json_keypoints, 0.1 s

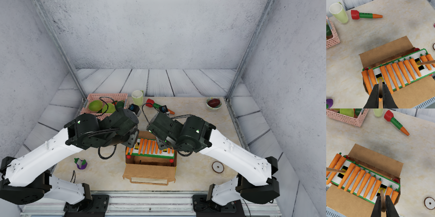R 184 -67 340, 58 21 -78, 34 -94 0, 7. L 193 61 340, 57 -27 -78, -44 -90 0, 7. Camera -145 -56 875, 66 0 -75, 0 -100 1
{"right": {"points": [114.1, -92.6, 433.9, 179.7, -54.5, 340.0, 188.8, -79.9, 340.0]}, "left": {"points": [125.6, 93.5, 433.7, 187.6, 48.6, 340.4, 199.3, 72.8, 340.4]}}

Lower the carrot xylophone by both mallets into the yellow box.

{"right": {"points": [115.8, -93.5, 433.4, 182.9, -58.9, 339.6, 189.7, -78.2, 339.6]}, "left": {"points": [124.7, 92.4, 433.5, 187.5, 50.1, 339.9, 196.4, 68.2, 339.8]}}
